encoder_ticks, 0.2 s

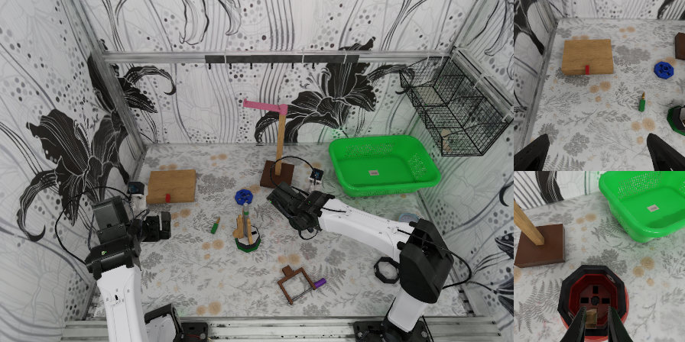R joints 49 100 79 -48 48 65, 344 -98 172, 71 -31 -63, -41 -91 -1, 23. L joints 22 48 54 -51 17 15, 245 357 240, 74 0 -67, 0 -100 0, 91. Camera -143 68 919, 63 0 -78, -1 -100 0
2600,3187,2944,1497,2592,2789,23,2296,2599,2660,1470,2247,2219,91

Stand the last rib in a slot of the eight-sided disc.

2596,3208,2938,1521,2574,2776,23,2296,2599,2660,1470,2247,2219,91
